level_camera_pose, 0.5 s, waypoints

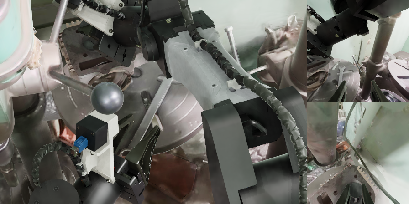R -103 783 610, -69 56 47, 34 -32 88, 19. L -22 772 425, 54 -3 84, 83 -17 -53, 40. Camera 1386, -1 86 52, 100 1 0
R474696403431556547534468588019 L494693356554497584583483447040

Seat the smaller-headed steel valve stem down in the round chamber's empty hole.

R476701403432556547534468588000
